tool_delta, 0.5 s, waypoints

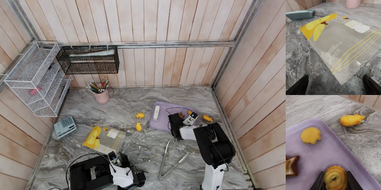R 280 879 469, 61 59 53, 65 1 -76, 38. L -185 872 268, -49 37 79, 86 6 51, 93. Camera 894, -1 77 64, 100 2 0

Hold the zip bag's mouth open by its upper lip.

R545490472510506512497 L500500500500500500500
